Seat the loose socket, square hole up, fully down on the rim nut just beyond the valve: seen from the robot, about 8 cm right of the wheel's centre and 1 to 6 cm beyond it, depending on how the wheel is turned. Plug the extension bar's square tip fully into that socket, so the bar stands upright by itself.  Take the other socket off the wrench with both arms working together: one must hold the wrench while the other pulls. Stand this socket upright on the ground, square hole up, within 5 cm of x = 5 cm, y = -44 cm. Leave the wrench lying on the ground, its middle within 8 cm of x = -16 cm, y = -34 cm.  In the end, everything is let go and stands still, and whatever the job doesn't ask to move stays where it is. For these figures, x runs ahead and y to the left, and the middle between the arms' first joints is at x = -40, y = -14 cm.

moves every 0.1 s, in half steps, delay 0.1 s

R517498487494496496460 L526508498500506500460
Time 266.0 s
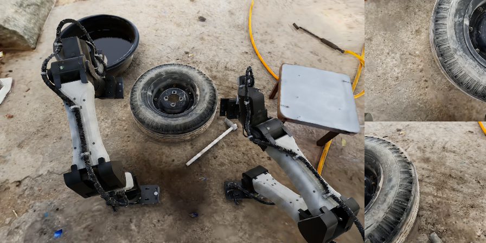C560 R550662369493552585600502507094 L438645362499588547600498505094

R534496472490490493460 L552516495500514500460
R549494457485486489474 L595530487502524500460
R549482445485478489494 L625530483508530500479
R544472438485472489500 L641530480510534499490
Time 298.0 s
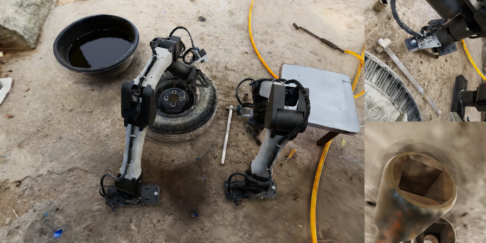C560 R589720363521594474566506575029 L525671390583551479529427438036

hold
hold
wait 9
R500498502500500500472
R498498502500500500472
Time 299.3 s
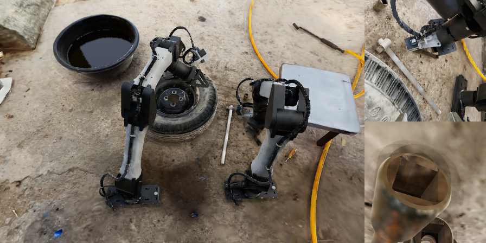C560 R589720363521594475567505574024 L525671390583551479529427438036

R500498502500500500481
R500498502500500500481
R498498502502500500482
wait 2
R498486502
R498474502
R490454499
R482438493
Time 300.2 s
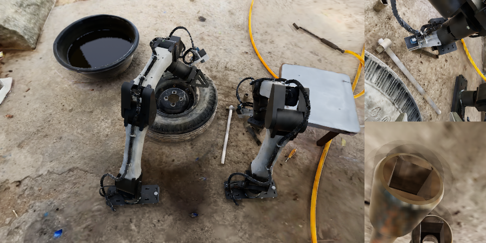C560 R589719364521595475567504574019 L525671390583551479529427438036

R451448479498498500490
R422468469496496502490
R404486460492494502490
R406498455492498502490
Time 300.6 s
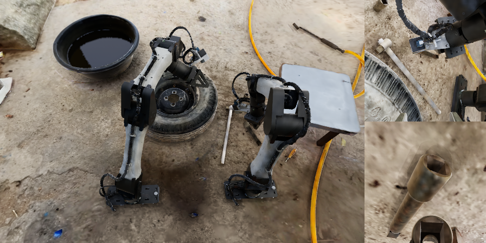C560 R582711365522595480565501576019 L525671390583551479529427438036

R431510452490502501490
R450518457492504500490
R474528466492506500490
R488534473494504500490
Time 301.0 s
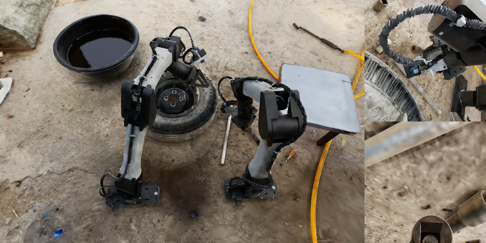C560 R571712362522595478563503578019 L525671390583551479529427438036

R495534484
R497536490
R496536492
R497538490
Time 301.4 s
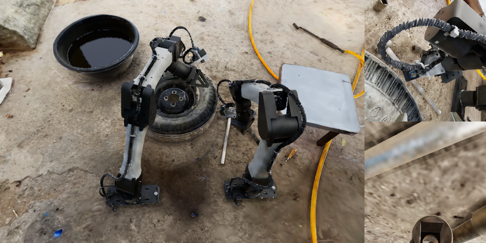C560 R570715360522595478564503577019 L525671390583551479529427438036

R497534488
R497528488
R497524488
R497522488
